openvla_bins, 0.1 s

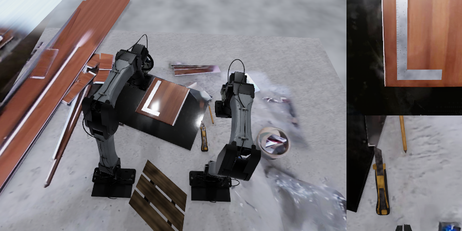R 226 -2 853, -1 33 94, 100 3 1, 3. L -154 -137 923, 4 30 95, 93 33 -14, 33. Camera 943, 2 -48 -88

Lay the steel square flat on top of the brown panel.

128 128 128 128 128 128 10 127 129 121 132 129 127 91
